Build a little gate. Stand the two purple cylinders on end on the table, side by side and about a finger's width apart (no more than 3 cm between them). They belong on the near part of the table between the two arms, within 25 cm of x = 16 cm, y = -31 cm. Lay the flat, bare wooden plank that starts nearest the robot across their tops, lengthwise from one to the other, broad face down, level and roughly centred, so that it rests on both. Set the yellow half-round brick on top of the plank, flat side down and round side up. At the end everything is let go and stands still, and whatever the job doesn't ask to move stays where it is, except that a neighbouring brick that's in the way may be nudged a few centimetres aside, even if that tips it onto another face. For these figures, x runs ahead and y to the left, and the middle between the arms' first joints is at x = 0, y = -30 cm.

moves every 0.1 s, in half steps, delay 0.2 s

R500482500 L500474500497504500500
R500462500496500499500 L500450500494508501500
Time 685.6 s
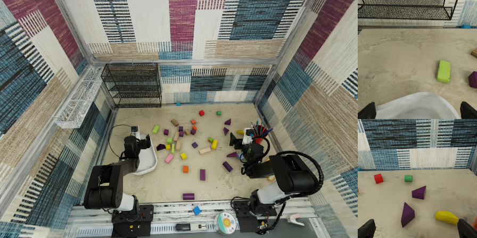C551 R589693379494512599600504505094 L439699379499540592600498502093

R497456495484496498500 L516426490489522501500
R492462491472494496500 L531410481483534502500
R488490486457492496500 L552438457473546505500
R482524478444492494500 L568474434462552506500
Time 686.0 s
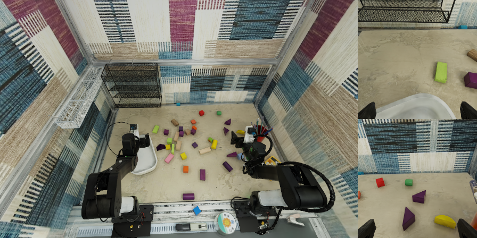C551 R589685379494511599600504506094 L440692378502542591600498499093

R488544480448494495500 L556510439466540504500
R484542475449492493500 L559520435465540506500
R482532471449490493500 L562514432467542507500
R483512476464492494500 L553496450478536505500
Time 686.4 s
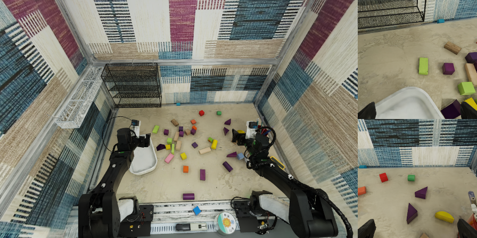C551 R588682377492528596600504507094 L446685372517552583598499480093

R480496477467490494500 L559484445482540506500
R480502471462490493500 L564488438480544509500
R483500476469492494500 L554490448484536508500
R483494474468492495500 L557486443483540509500
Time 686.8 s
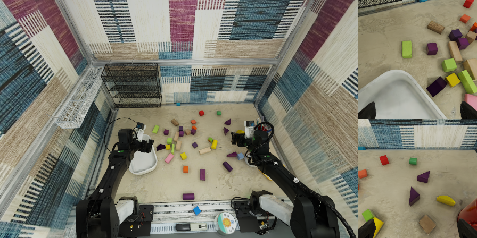C551 R587684374491545589600503509094 L453687364527564572594498466093

R485498468462492493500 L559488435481542511500
R487496474469492494500 L551486448485536509500
R485494473468492492500 L553486443484538510500
R486506466461492492500 L555488434483540512500
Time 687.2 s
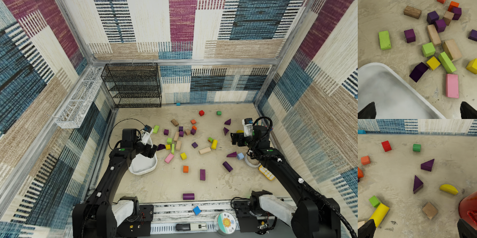C551 R584682372489558581599503511094 L461687356536572559586499449093

R487504472468492492500 L547488448485534509500
R488498470468492492500 L547488443484536513500
R487500464463492491500 L548490436482536516500
R487498472471492492500 L541492448486532514500
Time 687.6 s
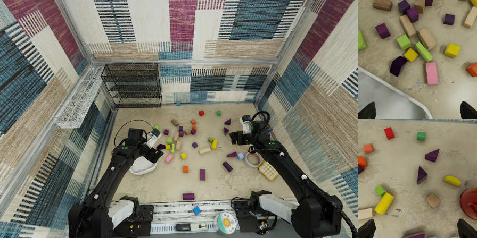C551 R583681369488569572599503514094 L468686348541578547576499435093

R486494469469492491500 L540496443486532517500
R489498463463492489500 L538500439483534522500
R492498471469494491500 L533496452488528518500
R494498469469494491500 L533494452488528518500
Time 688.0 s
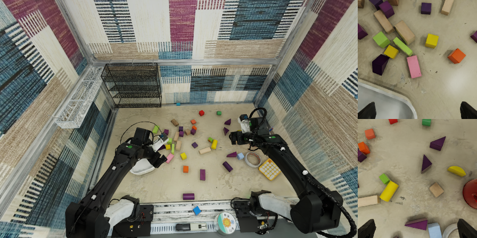C551 R580680366488579561599503517094 L476685340542584534564499423093

R496502463470496489500 L526498454489526520500
R493498467470494489500 L529498454489526520500
R495496473478496493500 L521498463493520515500
R500500474481498492500 L512500472494516513500
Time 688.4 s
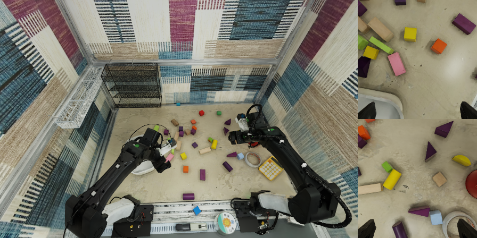C551 R578680363489586549598502519094 L482685333539589522551499414093

R500502477481498492500 L509502476496512512500
R498502480483498492500 L512502479497514510500
R498500483485498493500 L512500482497512510500
R500500484487498494500 L510498485497512508500
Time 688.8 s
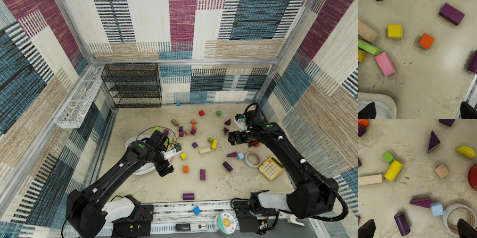C551 R578680361490591541598501520094 L486687328536592516543499410093

R500498487488498496500 L511498486497510508500
R499498489489498494500 L511498486497510508500
R498498486489498494500 L512498484497510508500
R497496488491498495500 L507496488498508506500
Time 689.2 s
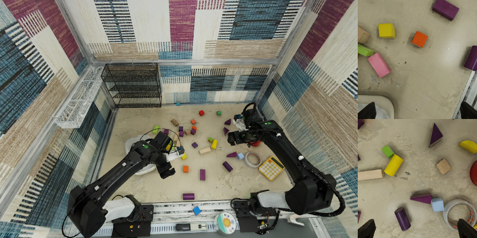C551 R577681360491593536598501521094 L487688326533593513539499408093

R500494490492498497500 L503492492
R501494493 L500492497
R501494493 L500490497
R502494494 L500490497
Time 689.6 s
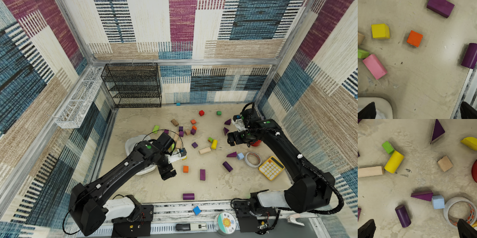C551 R577681359492594534598501522094 L489689325531594511536499407093

R501496496 L500492497
R501498496 L501492498
L501498496
hold
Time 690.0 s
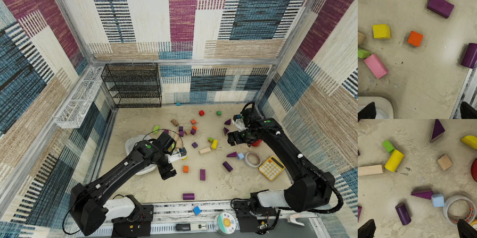C551 R577680358492594532598501522094 L489688325531594511536499407093

hold
hold
hold
hold
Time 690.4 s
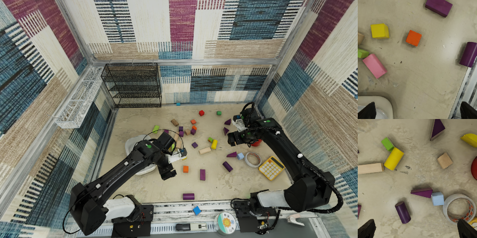C551 R577680358493595531598500522094 L489687324531595511535499406093

R504508518498492499460 L508506493499502504460
R510516533494482498460 L514512486498506509460
R518528555488470496460 L525520474495508516469
R525534568484460495477 L530526468494508521490
R516524548488466499486 L520518478495502516494
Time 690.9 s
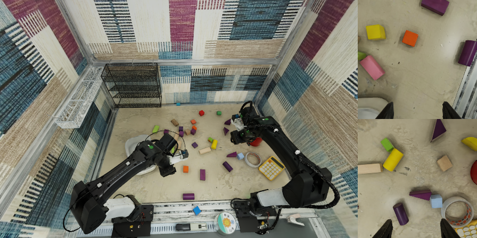C551 R578682361493595529596499527051 L490689322528595509531500405052

R512526546486460499500 L517520478495500516500
R512526546484456498500 L517520475495500519500
R509520540487464500500 L515516481498498516500
R516532541484462498500 L518522474496500518500
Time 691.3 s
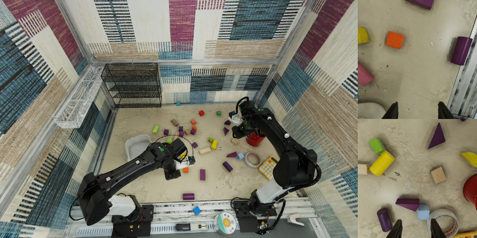C551 R581686371493598521591497542033 L495692318520598505524500403044

R519534538482458496500 L518522474497500520500
R514524534486466499500 L516518480496500518500
R519532538482464496500 L520522475495502519500
R523536536479460494500 L518522474497500520500
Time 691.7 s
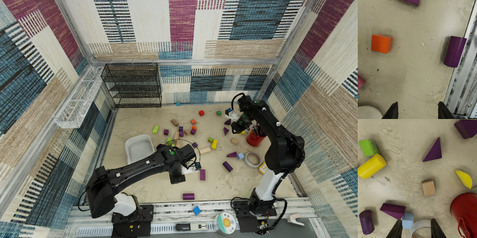C551 R584690382494599514582497558033 L500695313511599502519500402044

R518526529484468495500 L513518477498500519500
R526536528482464491500 L515522471497500520500
R533538526477460487500 L515522471497500523500
R530528524483468489500 L512518479498500519500
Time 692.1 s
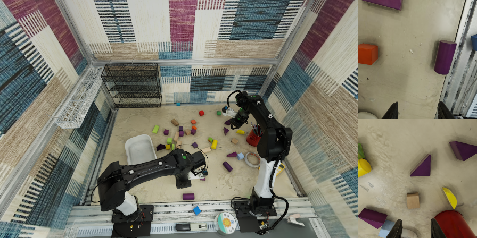C551 R585695391495599509570497571033 L504699309503600500514499401044

R537540521484466488500 L513522474498502522500
R543546511483464486500 L510524472499502524500
R536532513487472490500 L507518478499500520500
R540538511489472489500 L507522475498502522500
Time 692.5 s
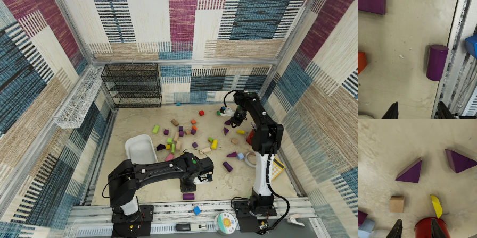C551 R588699398501600505557496582033 L508702305495600499509499400044

R541540499487474487500 L501520480500500523500
R542538502490474487500 L505520481500500523500
R534532502492480491500 L498518483501500518500
R533530500491484493500 L492516488500498516500
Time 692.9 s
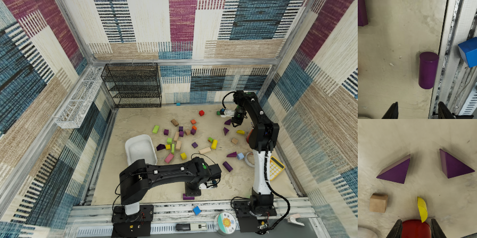C551 R592704402506600503544494589033 L513705301487599498505499400044

R530526498489486494500 L489514491500498516500
R530526498488488496500 L492514491500498516500
R529528490485490496500 L493516489500498516500
R528528484485492496500 L490514490502498514500
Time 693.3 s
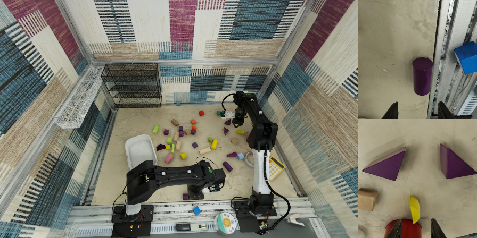C551 R595707404510599503536494593033 L514707299482598498502499400044

R526526480482492496500 L489514491502498514500
R525526481484492498500 L491514493502498514500
R522524482484494498500 L488512496502496514500
R519522479486496499500 L487508497501496511500
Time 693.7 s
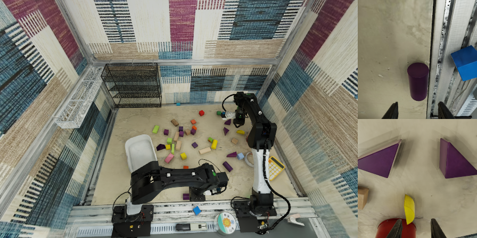C551 R598709405513599501532495595033 L515710298479598499501499400044

R515516478487498500500 L483502499501496511500
R512512479489500501500 L483500499500496510500
R512512479489502501500 L483502499500496510500
R512512479489502501500 L483502499501496508500
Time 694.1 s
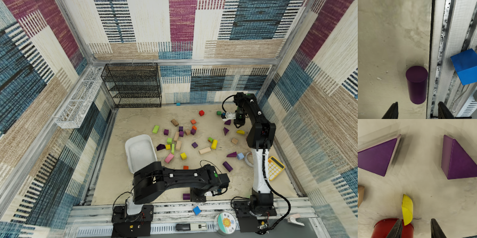C551 R599710405514599500529496596033 L516710297477597499500499400044

R509512482489502501500 L486504499501496508500
R506512487492500501500 L488502499501496506500
R500510490 L491502498
R497502498 L496502499
